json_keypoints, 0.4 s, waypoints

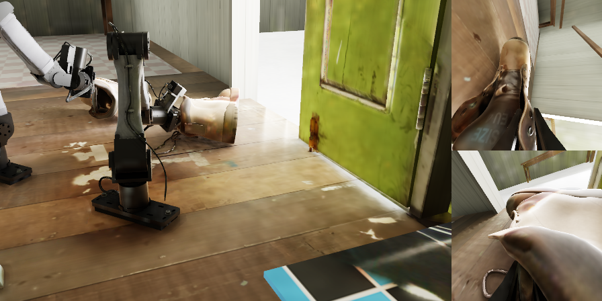R 472 -59 71, 93 -31 -21, -37 -89 -29, 19. L 411 269 161, 85 46 -25, 29 -1 96, 20. Camera -659 -795 493, 82 42 -38, 46 -89 0
{"right": {"points": [360.9, -21.6, 96.1, 479.0, -42.3, 76.3, 464.9, -76.5, 65.2]}, "left": {"points": [308.9, 214.1, 190.3, 416.8, 269.2, 179.6, 405.5, 269.7, 141.6]}}

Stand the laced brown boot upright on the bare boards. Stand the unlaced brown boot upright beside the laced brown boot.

{"right": {"points": [392.2, -91.3, 194.2, 499.8, -104.9, 142.0, 490.7, -118.5, 130.5]}, "left": {"points": [425.7, 205.9, 282.8, 512.6, 262.6, 221.7, 499.3, 263.5, 206.9]}}
